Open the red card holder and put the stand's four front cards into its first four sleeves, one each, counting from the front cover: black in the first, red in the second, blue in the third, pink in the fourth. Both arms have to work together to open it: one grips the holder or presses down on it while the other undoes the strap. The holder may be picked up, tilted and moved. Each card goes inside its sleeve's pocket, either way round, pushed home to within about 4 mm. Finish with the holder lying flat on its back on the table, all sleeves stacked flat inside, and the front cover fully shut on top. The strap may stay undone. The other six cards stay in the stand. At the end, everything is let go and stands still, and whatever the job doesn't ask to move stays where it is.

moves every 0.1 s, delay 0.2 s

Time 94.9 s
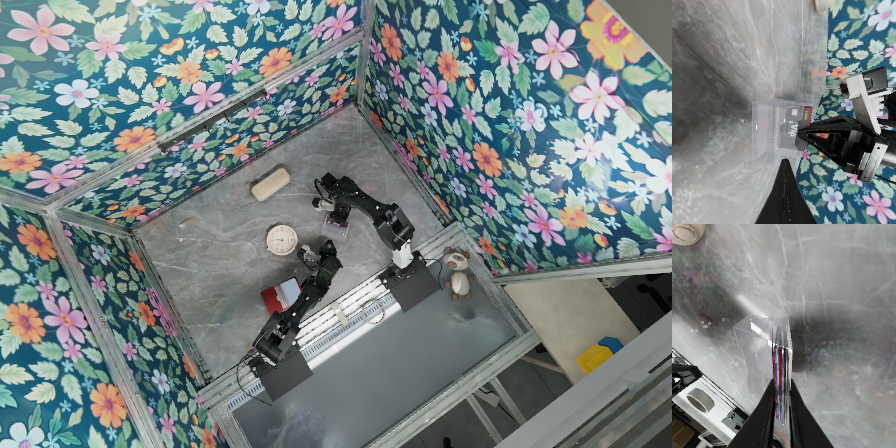C578 R506831322491594468530533590014 L494829305511554584509416553000

hold
hold
hold
hold
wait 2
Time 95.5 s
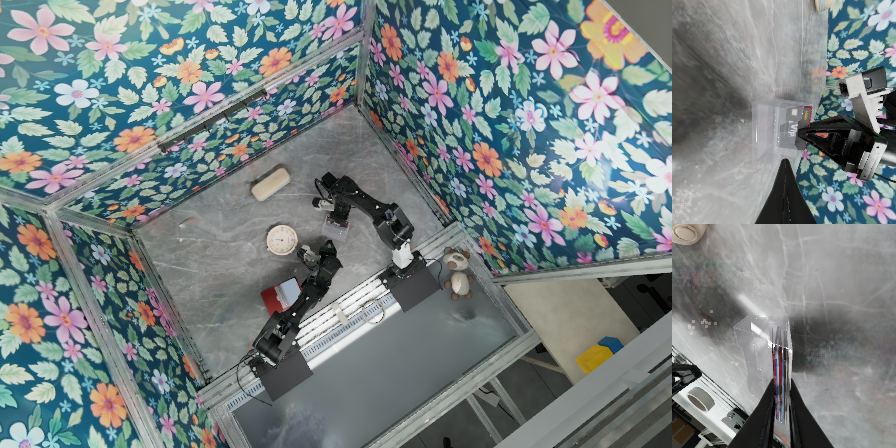C578 R506832323491594467529534590014 L494829305511554584509416553000

hold
R501500501501500500490 L504503508505500499490
R500500501 L508505517509500498500
L512507525513500497500
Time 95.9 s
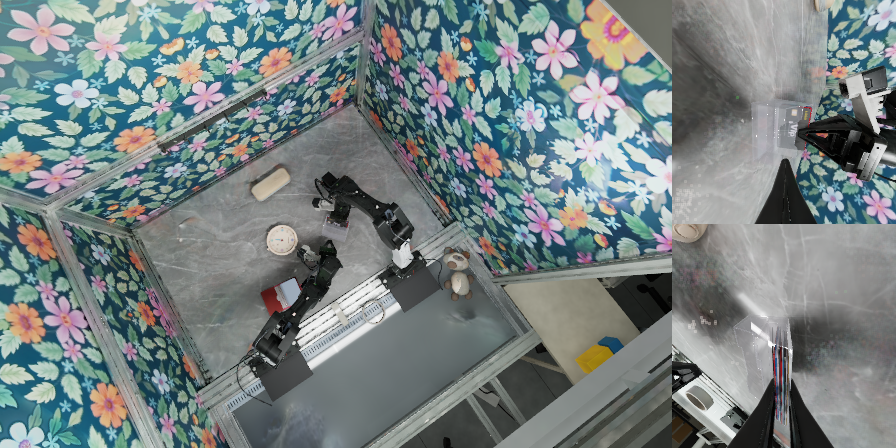C578 R506832323491594467528534590014 L494829305511554584509416553000

L514511529515500496500
L512506526513500496500
L509500523510500496500
L507496520508500497500
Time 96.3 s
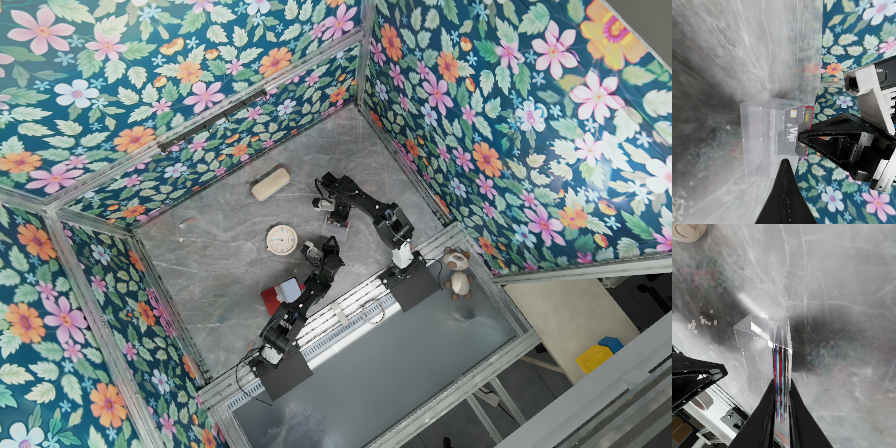C578 R506832323491594467528534590014 L498834310512547588509412546000

L505499519505499498500
L503510514503499499500
L501518509
L499520504
